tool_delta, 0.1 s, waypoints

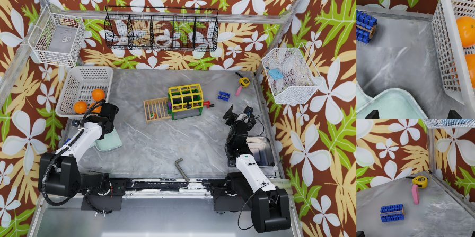R 319 779 483, 37 13 92, 92 13 -38, 92. L -403 862 427, -63 70 32, 14 -31 94, 61. Camera 981, 2 87 49, 100 -2 0

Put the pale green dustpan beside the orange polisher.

L506468505527491488499
